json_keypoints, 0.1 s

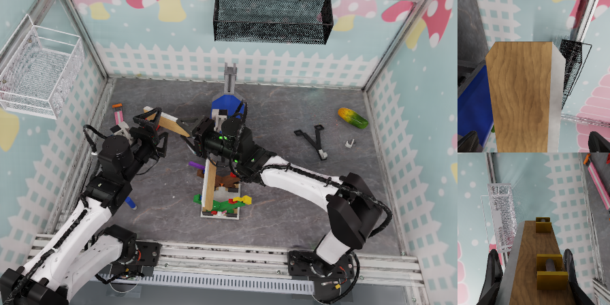R 292 132 289, 43 89 -13, -17 -6 -98, 56. L 307 196 286, 93 -34 -14, 16 5 99, 93. Camera -145 -12 944, 49 2 -87, 6 -100 1
{"right": {"points": [240.5, 25.1, 304.3, 298.4, 134.7, 326.0, 285.9, 129.9, 251.4]}, "left": {"points": [195.2, 237.2, 302.3, 316.2, 199.2, 341.2, 297.6, 193.7, 230.2]}}

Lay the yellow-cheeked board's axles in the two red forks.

{"right": {"points": [239.4, 24.7, 303.9, 293.5, 133.2, 305.8, 287.8, 130.9, 270.9]}, "left": {"points": [197.2, 235.4, 301.4, 317.7, 198.4, 335.7, 300.7, 193.2, 233.9]}}
